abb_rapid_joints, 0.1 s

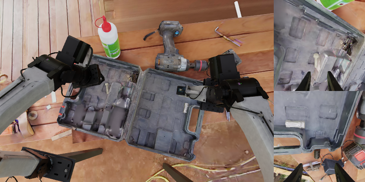R joints 18 104 81 -58 7 -75, 362 -213 106, 19 -6 -98, 98 6 19, 57. L joints -14 95 65 -41 13 -36, 342 185 90, 24 -30 -92, 30 -88 36, 30. Camera 157 -1 769, 25 5 -97, 22 -98 0
T_ROB_R: MoveAbsJ [18.2,104.2,81.4,-57.8,7.3,-75.4], vmax, fine, tool0;
T_ROB_R: g_MoveTo 57.0;
T_ROB_L: MoveAbsJ [-14.0,95.4,65.0,-41.4,13.5,-36.4], vmax, fine, tool0;
T_ROB_L: g_MoveTo 30.1;

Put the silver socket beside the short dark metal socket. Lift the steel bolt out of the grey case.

T_ROB_R: MoveAbsJ [28.0,108.7,88.1,-66.0,15.8,-64.5], vmax, fine, tool0;
T_ROB_R: g_MoveTo 57.8;
T_ROB_L: g_MoveTo 29.9;
